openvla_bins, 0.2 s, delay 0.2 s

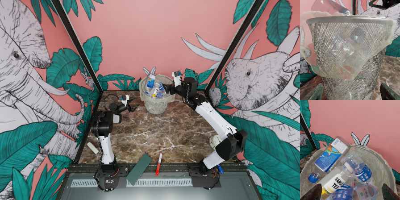R 132 -115 762, -51 -49 71, 86 -34 38, 82. L -111 10 894, 89 -42 17, 43 69 -58, 78. Camera 890, 0 -63 -78

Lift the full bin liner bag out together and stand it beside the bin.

144 144 133 124 123 114 232 128 128 128 128 128 128 222
